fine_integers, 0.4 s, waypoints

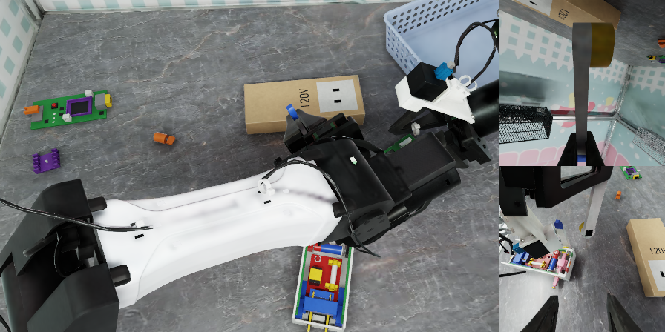R 324 -132 162, -10 80 -59, 99 9 -6, 47. L 333 8 204, 87 36 -33, -45 85 -25, 8. Camera -1 5 713, 47 11 -88, 6 -99 -9
32416,-13242,16222,-15852,-16797,-7407,4720,33295,753,20436,-6268,18074,848,752

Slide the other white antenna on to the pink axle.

31014,-10627,15910,-14544,-17358,-5667,4824,30727,-3104,19976,-4284,17081,1131,45
